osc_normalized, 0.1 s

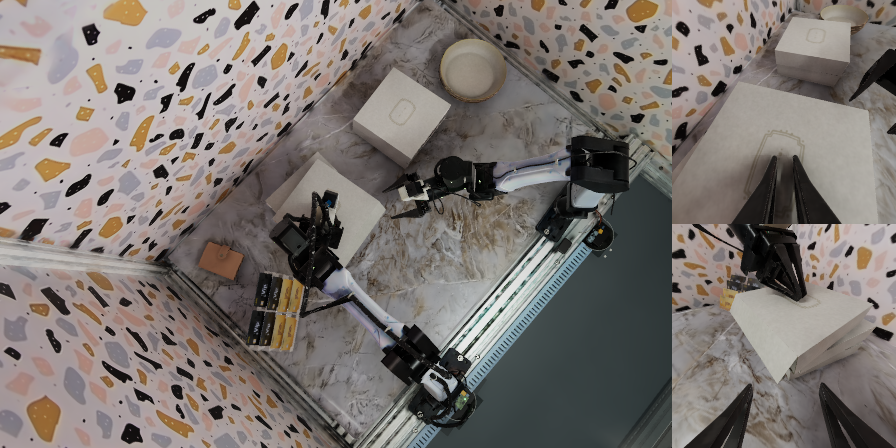R 392 15 110, 54 78 -33, 83 -56 2, 69. L 504 137 147, 27 -72 -63, -94 -34 -1, 16. Camera 367 282 1164, 10 -13 -99, -79 -62 0

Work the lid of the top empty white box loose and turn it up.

[0.010, 0.015, -0.005, 0.000, -0.001, 0.010, -0.49, 0.000, 0.000, 0.000, 0.000, 0.000, 0.000, 0.66]
